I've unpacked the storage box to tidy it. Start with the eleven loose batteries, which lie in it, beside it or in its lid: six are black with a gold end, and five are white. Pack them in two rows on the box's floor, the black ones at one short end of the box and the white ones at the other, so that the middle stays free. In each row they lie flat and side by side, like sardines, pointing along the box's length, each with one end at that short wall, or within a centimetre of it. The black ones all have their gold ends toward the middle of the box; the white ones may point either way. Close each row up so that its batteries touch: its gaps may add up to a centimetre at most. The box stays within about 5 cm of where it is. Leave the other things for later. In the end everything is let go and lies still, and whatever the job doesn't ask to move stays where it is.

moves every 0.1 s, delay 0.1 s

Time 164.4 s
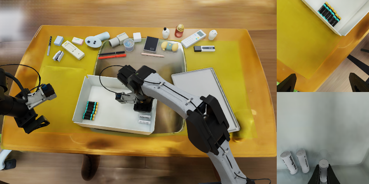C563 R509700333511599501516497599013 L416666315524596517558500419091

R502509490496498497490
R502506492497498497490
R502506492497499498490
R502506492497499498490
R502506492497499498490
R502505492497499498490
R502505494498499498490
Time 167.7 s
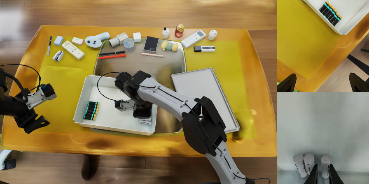C563 R510703326516599495512503599020 L416666315524596517558500419091

R493457510507505506500
R495448517507511505500
R499435522511518507500
R503430523515522509500
R519443517513526506507
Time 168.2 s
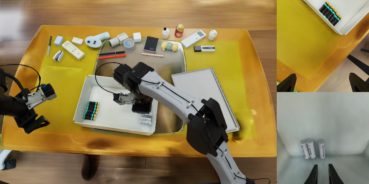C563 R509691328515599497520500598020 L416666315524596517558500419091

R528447515513528505507
R534456513510529505500
R541467510506530505500
R544482508502530504500
R543491508501529505500
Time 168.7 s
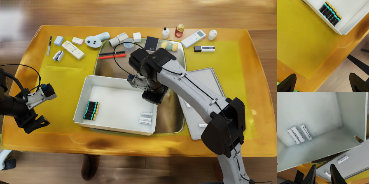C563 R522679334512599501550493586026 L416666315524596517558500419091

R528491505502522505500
R525494505502520506500
R527497506503521506500
R524497504502519506500
R528500506502520505500
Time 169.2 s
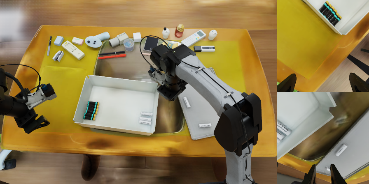C563 R537683337512599495572495569026 L416666315524596517558500419091

R527503506503521506500
R522501505503519506500
R521502504502519505500
R516502504502518505500
R514503503502517505500
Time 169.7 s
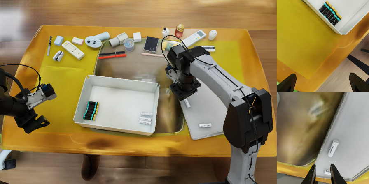C563 R549690340509599491586497551026 L416666315524596517558500419091

R511501504502515504500
R508500502502512504500
R504501502502510503500
R503502500501508503500
R502501501501508503500
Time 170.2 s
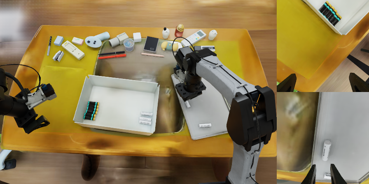C563 R554694340507599488592498538026 L416666315524596517558500419091

R502502501501507503500
R502503501500507502500
R502504501500507502500
R502503501500506502500
R501503500500505502500
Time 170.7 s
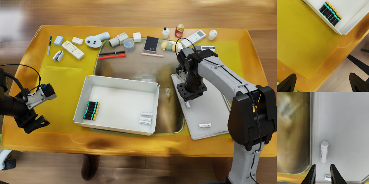C563 R555695340506599488594499534026 L416666315524596517558500419091

R500502500500504502500
R499502500500504502500
R498501501500504502500
R498501501500503502500
R499501501500503502500
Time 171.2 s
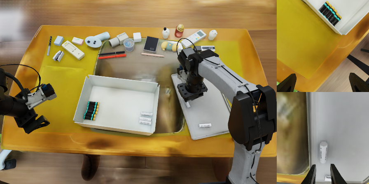C563 R555696340505599488595499532026 L416666315524596517558500419091

hold
R500506500
R499511500
R500512499
R500512498498500499500
